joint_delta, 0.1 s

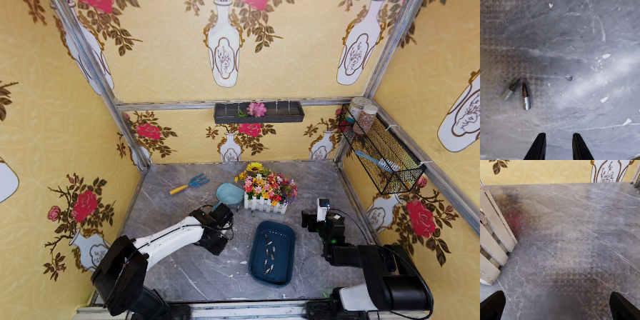R joints -1 84 14 43 -2 2, 350 -307 83, 90 1 -43, 0 -100 -3, 93. L joints -41 91 58 -53 -2 -6, 217 123 76, 9 -3 -100, -57 -82 -3, 24. Camera -104 13 892, 70 0 -71, -2 -100 -2

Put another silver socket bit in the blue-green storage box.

L559471448545516571501
